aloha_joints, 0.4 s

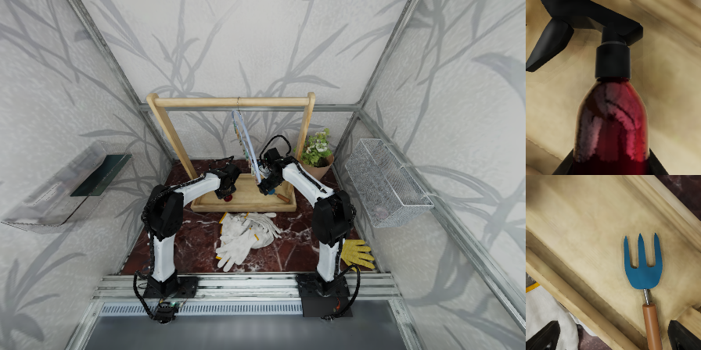R joints 26 113 99 -57 -7 -17, 406 -91 152, 25 25 -94, 69 -72 -1, 88. L joints -28 121 91 -47 -21 -59, 428 147 63, 35 22 -91, 55 -84 1, 42. Camera -48 -58 798, 63 -1 -77, -1 -100 0
[-0.481, 2.111, 1.588, -0.816, -0.369, -1.025, 0.46, 0.450, 1.972, 1.732, -0.992, -0.115, -0.293, 0.95]

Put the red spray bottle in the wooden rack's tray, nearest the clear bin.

[-0.497, 2.167, 1.618, -0.827, -0.476, -1.038, 0.00, 0.450, 1.972, 1.732, -0.992, -0.115, -0.293, 0.95]
